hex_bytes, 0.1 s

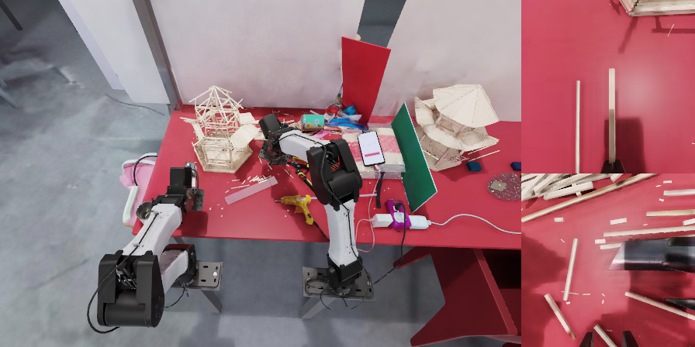R 50 810 630, -6 90 42, 94 19 -28, 21. L -235 796 452, -10 81 57, 99 14 -3, 3. Camera 849, 0 82 57, 100 0 0

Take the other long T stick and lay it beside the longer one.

8067F97FF7FB80B7F7C60800800800800800800FFF
